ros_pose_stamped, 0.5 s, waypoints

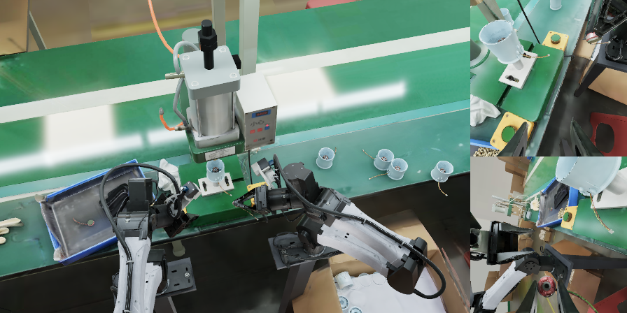R 103 -35 185, 31 89 -33, 22 -40 -89, 18. L 118 99 175, 32 -70 -64, -93 -35 -8, 41. Camera -453 118 1215, 56 -14 -82, -25 -97 0
right_pose: {position: {x: 0.1026, y: -0.0355, z: 0.1853}, orientation: {x: -0.815, y: -0.003, z: -0.193, w: 0.547}}
right_gripper: {position: 0.0183}
left_pose: {position: {x: 0.1179, y: 0.0986, z: 0.1752}, orientation: {x: 0.735, y: -0.528, z: 0.369, w: 0.212}}
left_gripper: {position: 0.0414}

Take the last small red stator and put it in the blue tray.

right_pose: {position: {x: 0.1183, y: -0.0282, z: 0.1945}, orientation: {x: -0.794, y: 0.114, z: -0.204, w: 0.562}}
right_gripper: {position: 0.0000}
left_pose: {position: {x: 0.1005, y: 0.0519, z: 0.1909}, orientation: {x: 0.696, y: -0.465, z: 0.440, w: 0.326}}
left_gripper: {position: 0.0418}
